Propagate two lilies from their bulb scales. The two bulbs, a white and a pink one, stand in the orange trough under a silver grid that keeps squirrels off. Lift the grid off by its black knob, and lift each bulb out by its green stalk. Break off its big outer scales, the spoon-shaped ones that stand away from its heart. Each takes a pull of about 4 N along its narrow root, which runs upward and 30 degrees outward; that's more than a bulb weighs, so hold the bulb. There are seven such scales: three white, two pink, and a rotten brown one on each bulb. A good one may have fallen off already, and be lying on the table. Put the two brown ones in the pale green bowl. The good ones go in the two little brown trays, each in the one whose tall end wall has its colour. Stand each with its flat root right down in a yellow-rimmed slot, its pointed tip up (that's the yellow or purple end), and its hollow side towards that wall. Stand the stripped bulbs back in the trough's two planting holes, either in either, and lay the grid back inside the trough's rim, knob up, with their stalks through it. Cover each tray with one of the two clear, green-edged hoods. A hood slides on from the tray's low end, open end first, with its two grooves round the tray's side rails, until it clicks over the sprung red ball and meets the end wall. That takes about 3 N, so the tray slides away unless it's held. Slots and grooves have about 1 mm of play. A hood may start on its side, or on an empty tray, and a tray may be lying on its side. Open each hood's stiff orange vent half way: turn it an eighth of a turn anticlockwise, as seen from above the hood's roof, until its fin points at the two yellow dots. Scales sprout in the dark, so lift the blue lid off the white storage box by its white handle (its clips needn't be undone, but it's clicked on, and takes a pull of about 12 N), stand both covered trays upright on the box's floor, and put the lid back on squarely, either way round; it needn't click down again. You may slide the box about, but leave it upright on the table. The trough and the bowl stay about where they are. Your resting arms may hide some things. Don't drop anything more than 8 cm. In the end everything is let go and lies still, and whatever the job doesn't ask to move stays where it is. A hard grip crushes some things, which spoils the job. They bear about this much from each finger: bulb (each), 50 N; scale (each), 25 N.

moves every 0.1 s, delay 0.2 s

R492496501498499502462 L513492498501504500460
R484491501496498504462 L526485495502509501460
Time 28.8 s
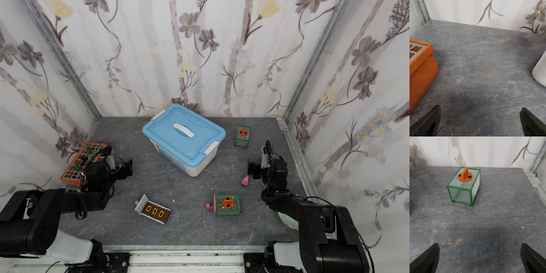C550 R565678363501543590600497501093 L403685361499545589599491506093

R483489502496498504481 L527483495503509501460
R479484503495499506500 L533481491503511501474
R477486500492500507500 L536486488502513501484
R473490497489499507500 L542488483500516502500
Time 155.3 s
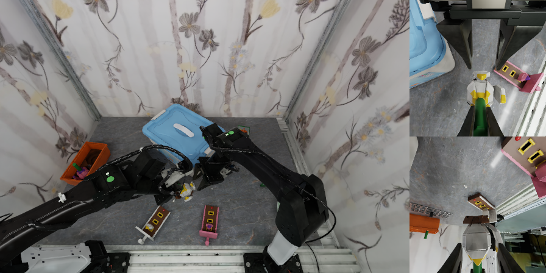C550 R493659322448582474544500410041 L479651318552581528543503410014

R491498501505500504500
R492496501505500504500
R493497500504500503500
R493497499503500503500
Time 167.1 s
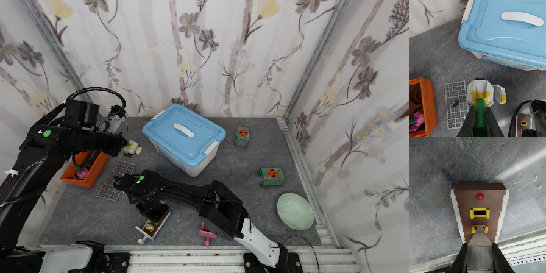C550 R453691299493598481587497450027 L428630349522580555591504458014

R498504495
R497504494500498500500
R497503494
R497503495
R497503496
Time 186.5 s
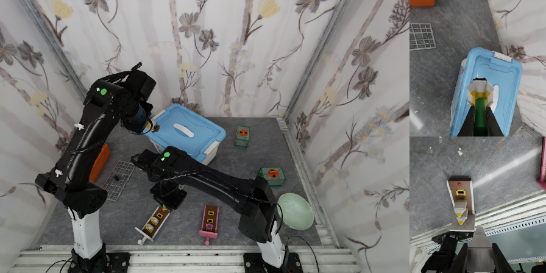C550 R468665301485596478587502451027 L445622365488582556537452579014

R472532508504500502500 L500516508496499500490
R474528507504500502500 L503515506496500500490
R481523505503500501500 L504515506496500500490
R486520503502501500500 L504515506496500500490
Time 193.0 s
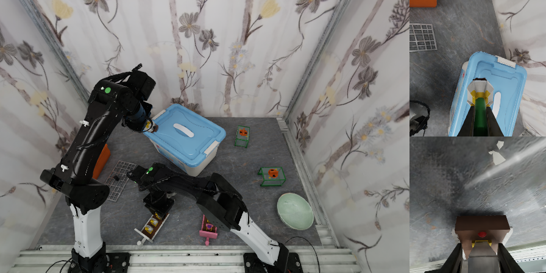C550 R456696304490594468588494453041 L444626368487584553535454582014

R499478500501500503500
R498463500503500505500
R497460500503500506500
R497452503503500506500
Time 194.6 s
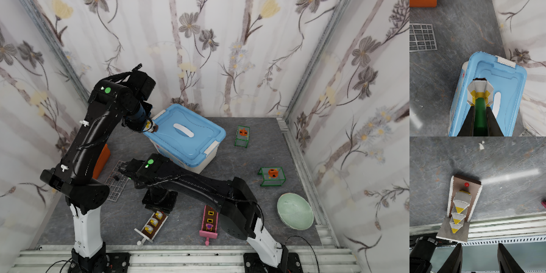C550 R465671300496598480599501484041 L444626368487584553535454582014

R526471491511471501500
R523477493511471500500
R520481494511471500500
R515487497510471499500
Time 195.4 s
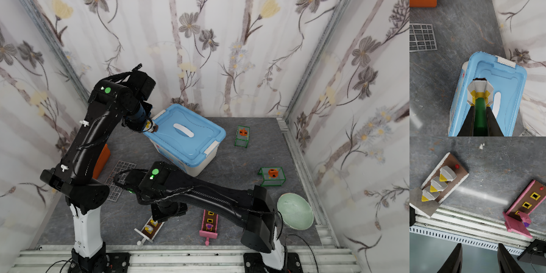C550 R477663295506600497593496536041 L444626368487584553535454582014

R499496503511471501500
R498494504511471501500
R497493505510471501500
R497494505510471500500
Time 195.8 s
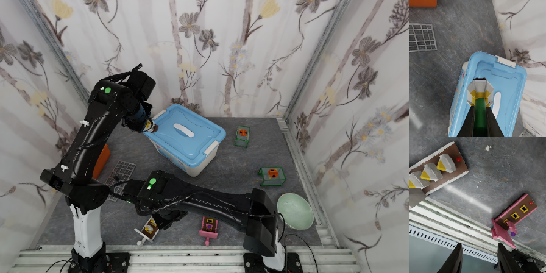C550 R479666295510599507579488560041 L444626368487584553535454582014

R497494504510471500500
R497494504510471499500
R497493504510471499500
R496492504510471499500
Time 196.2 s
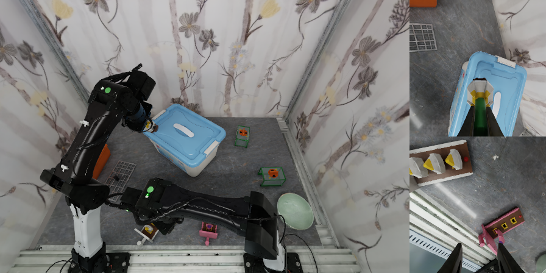C550 R479668295511598516560481577041 L444626368487584553535454582014

R496492504510471498500
R496492504510471498500
R495492504510472497500
R496492504510472497500
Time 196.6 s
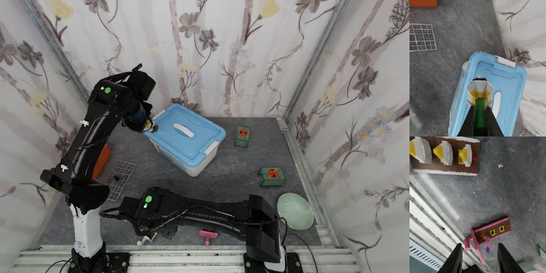C550 R479669296511596526536472589041 L444626368487584553535454582014

R495491504509472497500
R496491503509472496500
R495490503509472496500
R494489503510473495500
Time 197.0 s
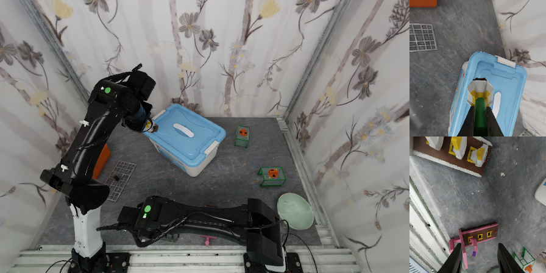C550 R479671296510593535510464593041 L444626368487584553535454582014

R495489503510473494500
R495489503510473494500
R496490503510473493500
R496489502510474493500
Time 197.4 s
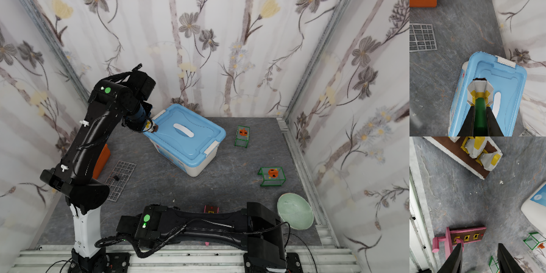C550 R478671296508589544483458589041 L444626368487584553535454582014

R494488502510474493500
R495488502510474492500
R495488502510474492500
R495487502510476492500 L505493488501503500490
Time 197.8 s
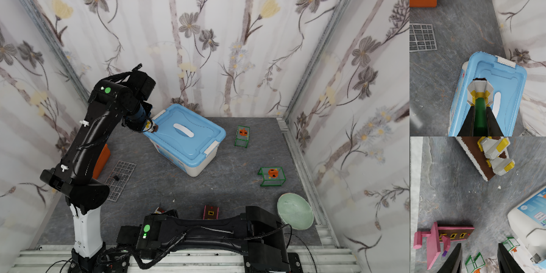C550 R478672296506585552457455578041 L444626368487584553535454582014

R495487501510478493500 L510485476501506500490
R495486501508482495500 L511482472502507500490
R496487501508483494500 L519490467500510501490
R496487502508483494500 L522505465495512504490
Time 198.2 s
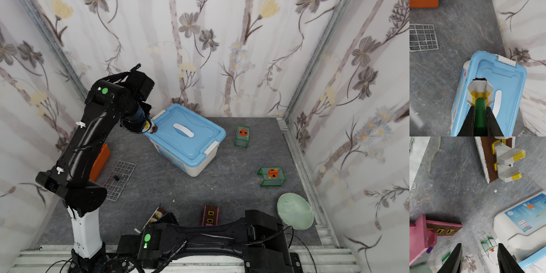C550 R477672296502580560436455563041 L444623365488583554536453580014

R497487501508484494500 L523514469493511506490
R497488500508483494500 L523517469493512507490
R497487500508483494500 L520519465493512508490
R497487500508484494500 L517516462494512508490
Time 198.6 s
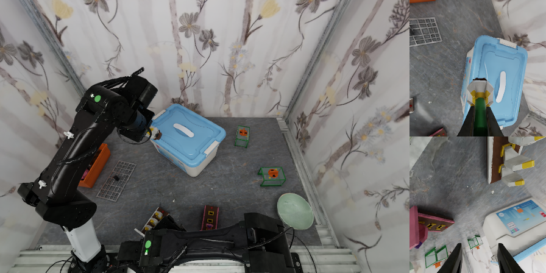C550 R477672296500576564424459549041 L451621354493584554546454576014

R496486500508484494500 L514512461496513507490
R496486500508484493500 L512512462496513508490
R497486500508485493500 L510515463496513509490
R497486500509484492500 L511519465496514509490
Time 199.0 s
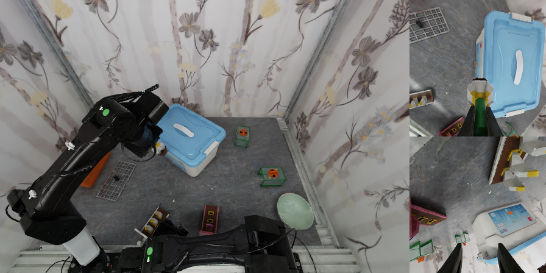C550 R476672295497573569414463535041 L456625340496587549559463571014

R497486499509484491500 L511524464496515511490
R498486499509485492500 L510522470497513510490
R498486499509485492500 L513523473497514509490
R498486500510484491500 L514526475498515510490
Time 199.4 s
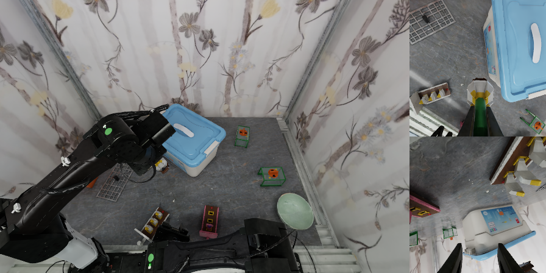C550 R475671294494568573406472518041 L460631326497590544574472561014

R498486500509486492500 L512525479498513509490
R497485500508487493500 L514527479498514510490
R497485500508488494500 L515529479499515509490
R498486500507490496500 L513527481499514509490
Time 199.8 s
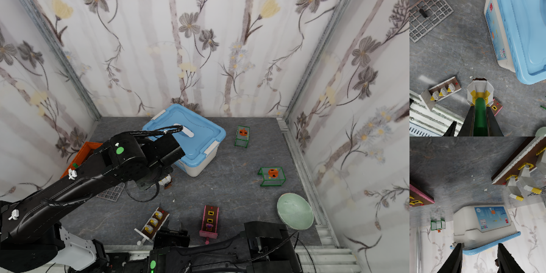C550 R475671293491563577402482504041 L464637318497591542584479550014

R499486500506492497500 L513529479499515509490
R498487500505493498500 L512528481500514509490
R498487500505495498500 L510528481500513509490
R499488500504495498500 L508525483500512509490
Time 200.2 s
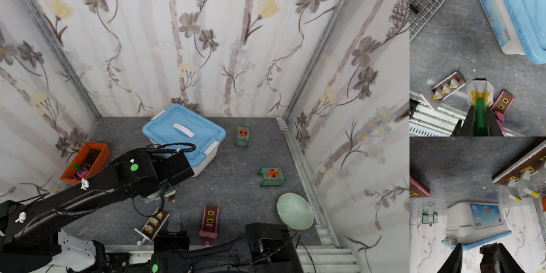C550 R475670293489561579401487496041 L468644311498592540591486538014

R499488500504495499500 L505520487500510507490
R500488500504495499500 L502518489501508507490
R500489500504496499500 L500516490501507507490
R500488500503497500500 L499512493501505506490
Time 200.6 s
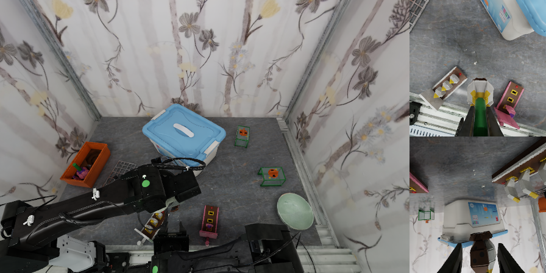C550 R475670293488559579401490492041 L472651306498592539596491527014

R499488500503497500500 L498511494501504506490
R499488500503496500500 L497511495501504506490
R499488500504496499500 L496513494501505507490
R500489500503496499500 L496513493501505507490
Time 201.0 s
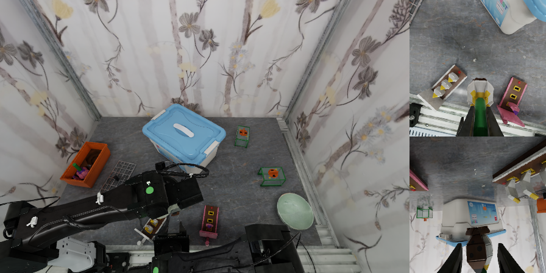C550 R475670293487558580401492490041 L473653304498592539597492522014

R500493500503497499500 L495511494501504506490
R500496500503497498500 L495508496501502505490
R500497499504496497500 L494506498501501505490
R500497499504495496500 L494505499501501505490
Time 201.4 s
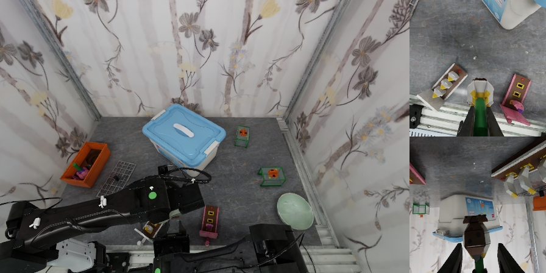C550 R475667293485556581401494486041 L473655302498592539598494518014

R500497499504495495500 L494505499501501505490
R500496500503496497500 L494505499501501505490
R500496500502498499500 L495505499501501504490
R500496500 L496504499500501504490
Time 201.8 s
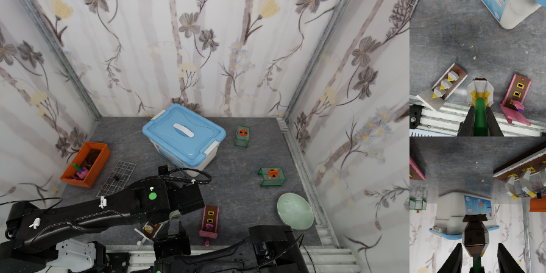C550 R475667292484554582402499481041 L473655302498592540598495518014

R500496500 L497503500
R500497500 L498502500
R500497500 L498502500
R500498500 L499502500
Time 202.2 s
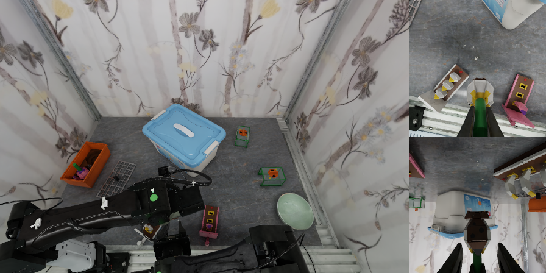C550 R475667292484554583402500481041 L473656302496592540598496517014

L499502500
hold
hold
hold
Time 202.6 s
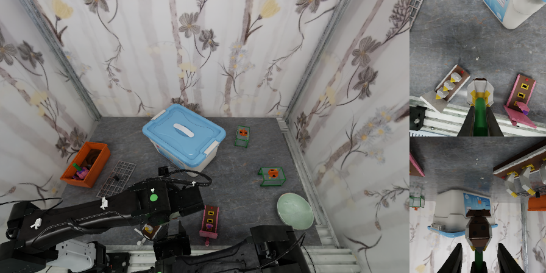C550 R475666292483553583402499481041 L472656302496592540599497517014

hold
hold
hold
hold
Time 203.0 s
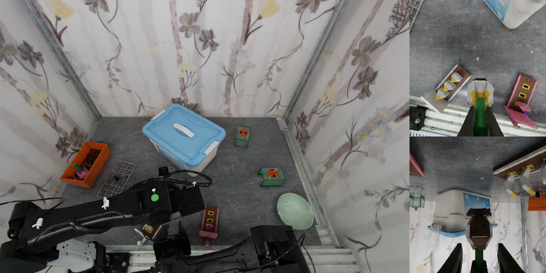C550 R475666292483553583402499481041 L472656302495592540599498517014

hold
R499504506
R498507510499501500500
R498510513
R497509513498502501500
R497509512
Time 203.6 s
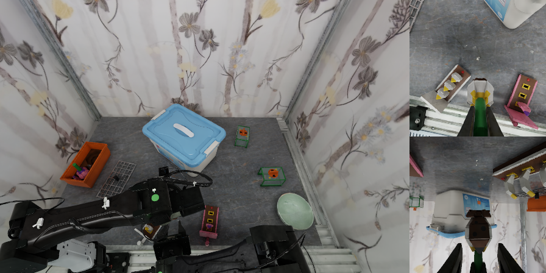C550 R474667293483553583402500480041 L472656302495592540599498517014

R497509510
R497510509498502500500
R498508506
R497508506
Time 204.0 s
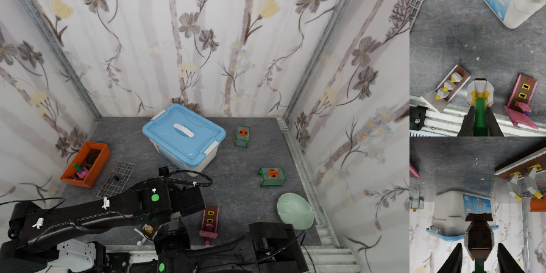C550 R474669296484553583402499481041 L472656302495592540599498517014

R497510506
R497510506
R498510505
R499510503
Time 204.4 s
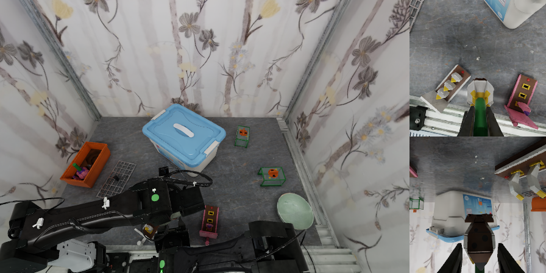C550 R474669297484553583402498482041 L472656302495592540599498517014

R500510502
R500510502497500498500
R500510502498500498495
R500509502498500498495
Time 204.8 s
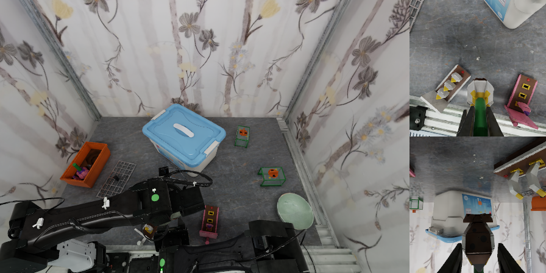C550 R473669298483553583402497482041 L472656302495592540599498517014

R500508500498500499493
R500506500498500499494
R500505499
R500503500
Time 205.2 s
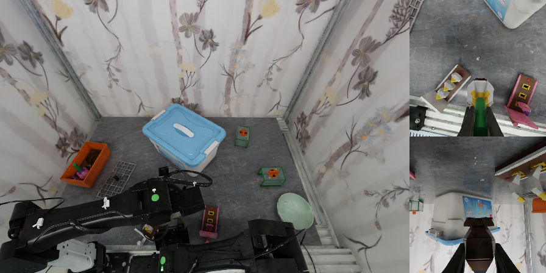C550 R473670298484554582402498482033 L472656302495592540599498517014

hold
hold
R500499500501500500495
R500499500501500500495
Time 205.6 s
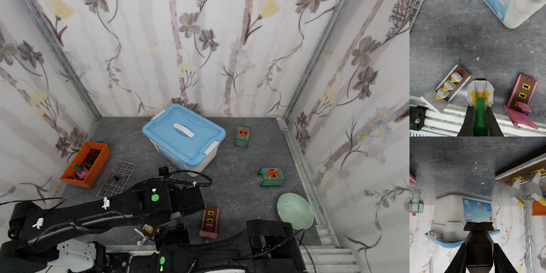C550 R473672298484556582402499482031 L472656302495592540599498517014

R500499500501500500495
hold
hold
hold
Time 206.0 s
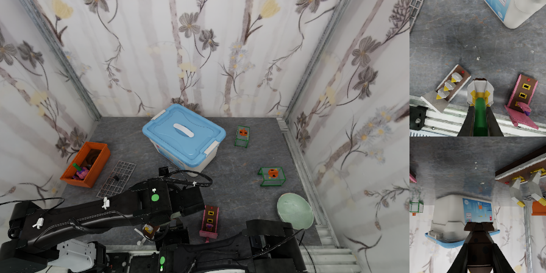C550 R473672298484556582402499482028 L472656302495592540599499517014

R500499500501500500506
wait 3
R501496497
R501492494
R502489491
R501486488
R500483486 L498501500
R498480484 L497501501
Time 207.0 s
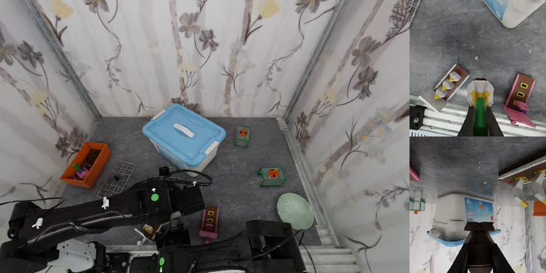C550 R475671298486555582402501483027 L473656301496592539599497516014

R497481487500500504500 L496501503
R496482489500499504500 L495501504503499502490
R499489495499500503500 L495502503
R500491499 L497503500
